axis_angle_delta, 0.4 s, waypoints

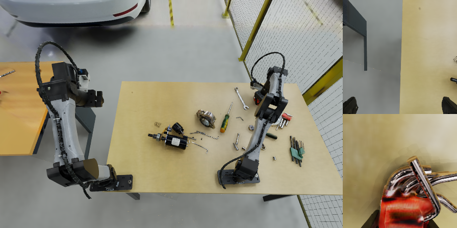R 444 -557 17, -6 -3 -100, 38 -92 1, 45. L 278 350 320, 47 -1 -88, -2 -100 0, 93. Camera -185 38 957, 52 -3 -86, -5 -100 1

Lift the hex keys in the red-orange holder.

right position: 0.2 0.1 2.5; rotation: -0.49 -0.87 0.00 3.1; gripper: 0.0
left position: -0.2 -1.1 -0.4; rotation: 0.14 -0.68 -0.72 0.8
